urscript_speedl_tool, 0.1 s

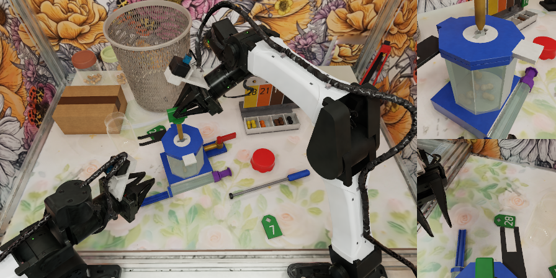R -83 466 432, -82 48 -30, -34 1 94, 11. L -168 577 317, 59 32 74, 78 0 -62, 31. Camera 721, -3 80 60, 100 3 0

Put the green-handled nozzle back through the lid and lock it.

speedl(in_tool([-0.027, 0.008, 0.016, 0.03, -0.01, 0.06]), a=5) # right
rq_move(254) # right
speedl(in_tool([0.000, 0.000, 0.000, 0.00, 0.00, 0.00]), a=5) # left
rq_move(174) # left
